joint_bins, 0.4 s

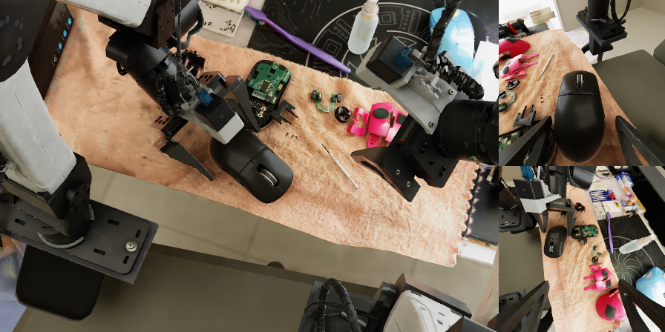R joints -6 63 46 -63 -43 -81, 201 -117 153, 21 66 -72, 97 -23 7, 94. L joints -8 97 36 -45 53 116, 159 52 33, -26 -77 -58, -92 39 -10, 84. Camera -104 -74 720, 34 13 -93, 35 -94 0

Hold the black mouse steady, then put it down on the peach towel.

128 128 128 128 128 128 255 128 128 128 128 128 128 227
